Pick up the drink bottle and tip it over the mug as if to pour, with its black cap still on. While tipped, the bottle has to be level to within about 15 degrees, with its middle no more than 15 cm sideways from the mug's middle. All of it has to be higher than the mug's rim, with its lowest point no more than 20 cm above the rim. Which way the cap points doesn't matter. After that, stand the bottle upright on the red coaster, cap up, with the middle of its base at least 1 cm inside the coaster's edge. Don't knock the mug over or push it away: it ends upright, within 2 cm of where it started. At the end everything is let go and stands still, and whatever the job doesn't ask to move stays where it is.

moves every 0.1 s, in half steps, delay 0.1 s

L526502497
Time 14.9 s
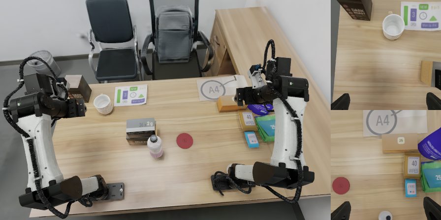C559 R583655349495589545600501509094 L403655338495588548599499512094

L554506497
L595510489
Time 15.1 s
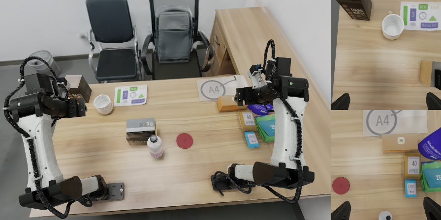C559 R583655349495589545600501509094 L405655339496588547599499510094

L615506482
L620502473510494501500
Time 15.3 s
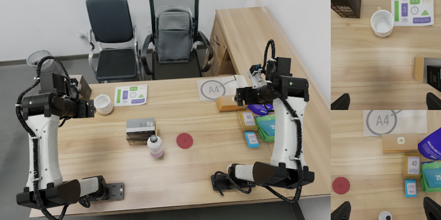C559 R583655349495589545600501509094 L416657339499589545600499505094

L614502470514494501500
L608508468518496499500
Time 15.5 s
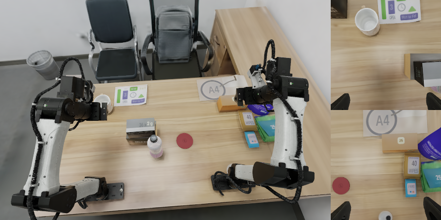C559 R583655349495589545600501509094 L428658336501589546600499500094

L608506470522500497500
L606508466524504495500
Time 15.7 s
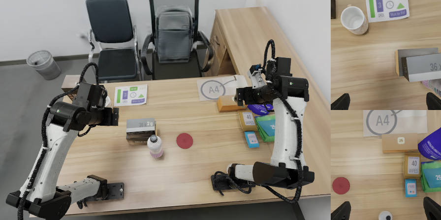C559 R583655349495589545600501509094 L442661331504588548600500493094

L606508466526504495500
L604512460528506494500
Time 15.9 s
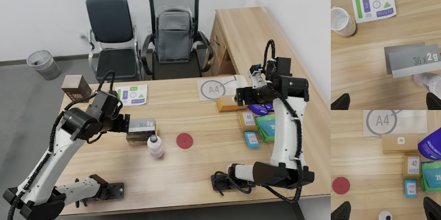C559 R583655349495589545600501509094 L451662328507586550599500487094

L603514456529506492500
L597522443529504492500
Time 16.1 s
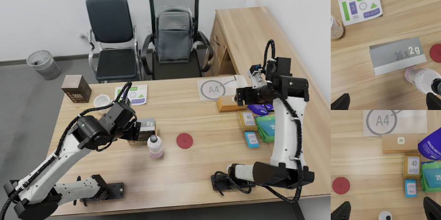C559 R583655349495589545600501509094 L461665323511584553598501479094

L596526437529504490500
L574536438525496489500
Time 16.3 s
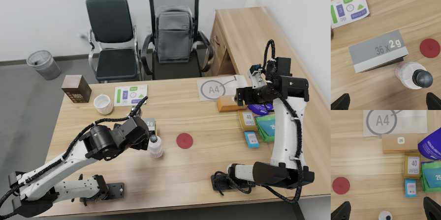C559 R583655349495589545600501509094 L473669314517581556595502469094

L553544447521490489500
L530542468515484491500
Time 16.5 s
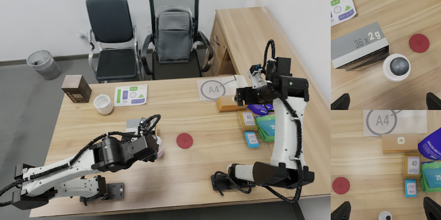C559 R583655349495589545600501509094 L478672308520579558594501466094

L517538479512482493500
L508522492510482493500
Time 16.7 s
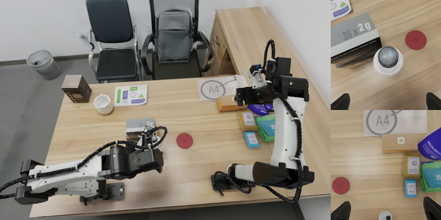C559 R583655349495589545600501509094 L481677304520578559594501467094

L504512498510486495500
L498502506510488497500
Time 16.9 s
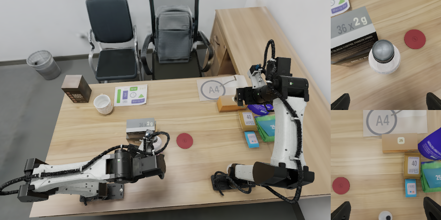C559 R583655349495589545600501509094 L482679302520578560595500469094

L494500508510490499500
L491500510508492502500
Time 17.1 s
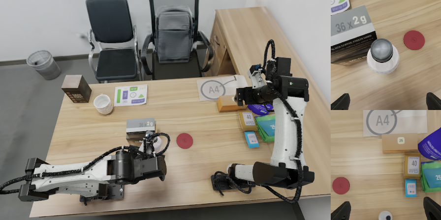C559 R583655349495589545600501509094 L483679302520577561596498471094

L491500510508494502500
L491500510508494504500
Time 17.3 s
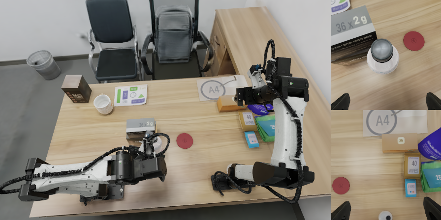C559 R583655349495589545600501509094 L483679302520577561596498472094

L491498510508494504500
L492500508506496504500
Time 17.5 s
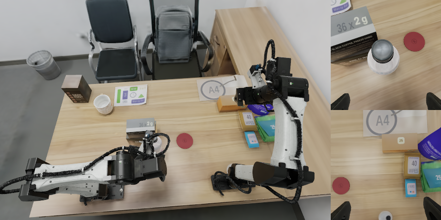C559 R583655349495589545600501509094 L482679303519576562596498473094

L492500504504498504500
L494500502
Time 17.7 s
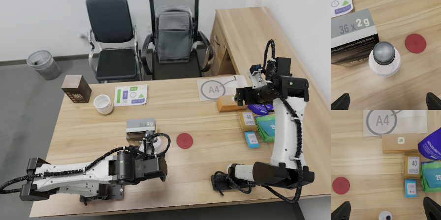C559 R583655349495589545600501509094 L482679303518575563596499474094

L494500500
L494502500
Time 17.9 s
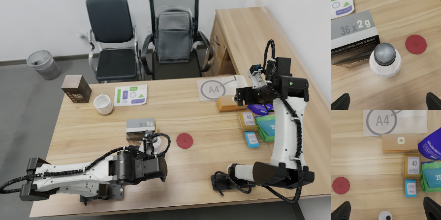C559 R583655349495589545600501509094 L482678304518574564597499474094

L496502500
hold
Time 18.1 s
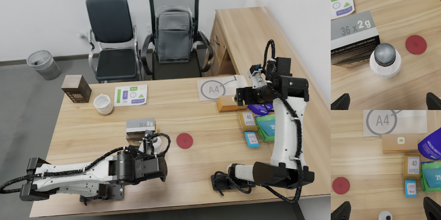C559 R583655349495589545600501509094 L482678304518574564597499474094

hold
hold
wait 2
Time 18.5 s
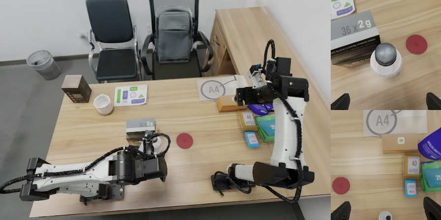C559 R583655349495589545600501509094 L482679303518575564597500474094

hold
L511516513500502498500
L523528527500506494500
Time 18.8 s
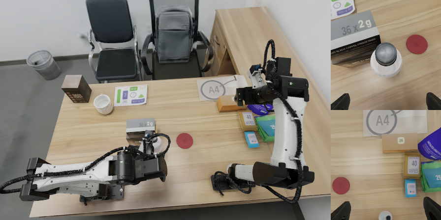C559 R583655349495589545600501509094 L482679304517575564597500474094

L524542537500506494500
L530540540500506492500
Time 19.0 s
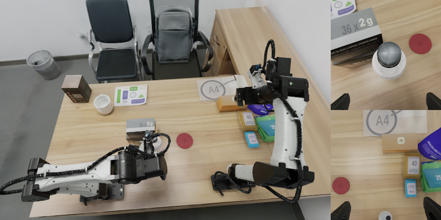C559 R583655349495589545600501509094 L481682306515575565597503475094

L536532534501506490500
L538530530499506488500
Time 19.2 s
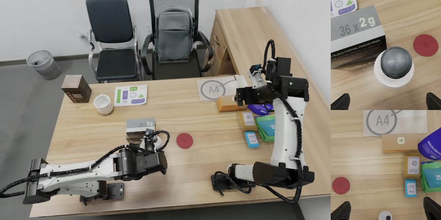C559 R583655349495589545600501509094 L481686309514575565597504475094

L537528528499506488500
L533524526499506488500
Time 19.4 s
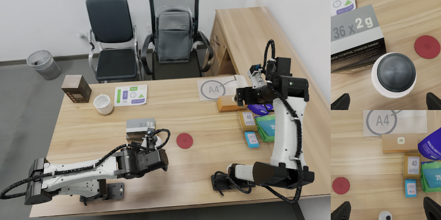C559 R583655349495589545600501509094 L481689311514575565597504475094

L533520524499506490500
L531518522499506490500
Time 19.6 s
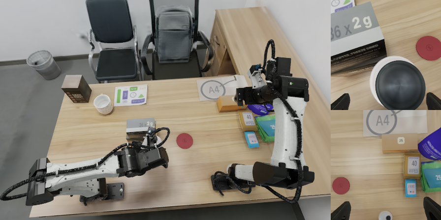C559 R583655349495589545600501509094 L482692313514575565597504476094

L529518518499506490500
L525516515499506490500
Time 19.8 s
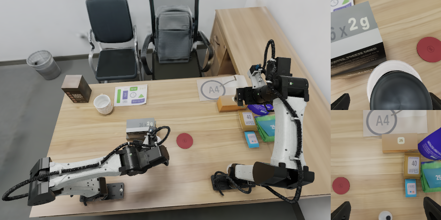C559 R583655349495589545600501509094 L482693315513575565597504476094

L523510511497506490500
L523506511496506492500
